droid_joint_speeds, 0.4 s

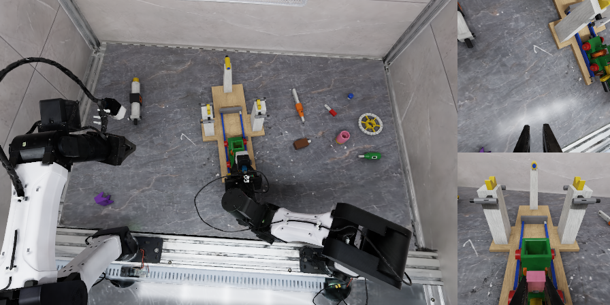R joints 69 101 34 38 55 23, 267 -8 98, 95 16 -27, 17 -99 1, 17. L joints 12 66 63 -68 25 18, 250 286 197, 38 -35 -86, -23 -93 28, 13. Camera 23 20 829, 34 1 -94, 6 -100 1

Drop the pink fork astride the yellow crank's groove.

[0.00, 0.01, 0.00, 0.00, 0.00, 0.00, 0.97, 0.00, 0.00, 0.00, 0.00, 0.00, 0.00, 0.87]
